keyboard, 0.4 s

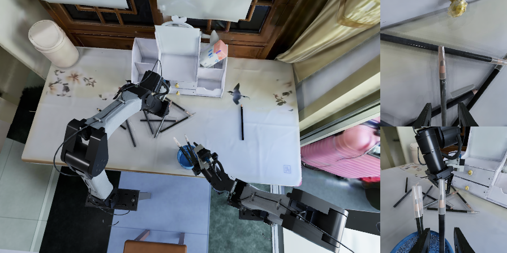R 10 751 155, -58 17 80, 81 0 58, 30. L -112 837 335, 28 95 12, 89 -21 -39, 33. Camera 885, 0 95 30, 100 0 0

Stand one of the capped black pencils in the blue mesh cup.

R> d15 r12 s23 L> d3 f15 s2 q1
